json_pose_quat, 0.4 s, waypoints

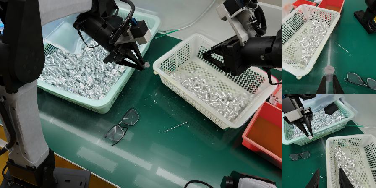R 285 -152 246, 52 63 -57, 72 -69 -10, 30. L 314 18 155, -23 -77 -59, -96 29 0, 10. Camera -105 -29 611, 57 6 -82, 10 -99 0
{"right": {"position": [0.285, -0.152, 0.246], "rotation": [0.224, -0.824, -0.327, -0.405], "gripper": 0.030}, "left": {"position": [0.314, 0.018, 0.155], "rotation": [0.361, 0.533, -0.716, 0.271], "gripper": 0.010}}

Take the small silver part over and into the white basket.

{"right": {"position": [0.280, -0.108, 0.230], "rotation": [0.302, -0.728, -0.430, -0.441], "gripper": 0.026}, "left": {"position": [0.302, -0.012, 0.183], "rotation": [0.408, 0.520, -0.681, 0.315], "gripper": 0.005}}
